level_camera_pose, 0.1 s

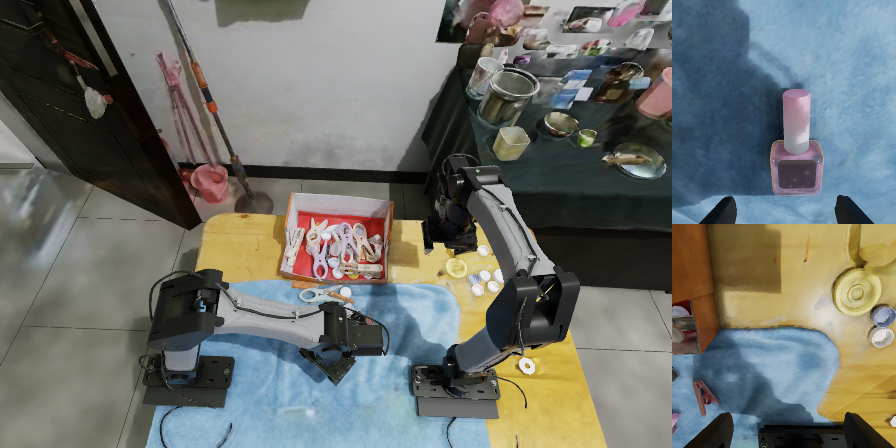R 269 743 426, 0 100 -1, 100 0 -4, 69. L 1 875 198, -3 100 -1, 77 2 -64, 61. Camera 923, 2 83 55, 100 -3 0
R567686357500600499600500496069 L500719299497600499577502436061

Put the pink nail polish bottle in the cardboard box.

R567686357500600499600500496070 L501720299498600499577501437062
